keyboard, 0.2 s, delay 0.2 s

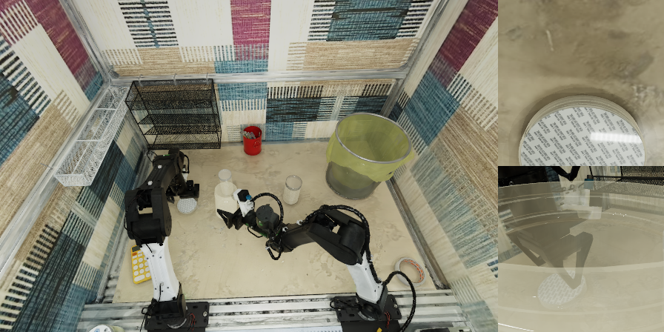R -98 784 439, -81 8 58, 58 21 79, 82. L -286 855 505, 0 100 0, 100 0 8, 92. Camera 905, -2 78 62, 100 2 0

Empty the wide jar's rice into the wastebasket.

R> a9 f18 s7 i3 l1 x41
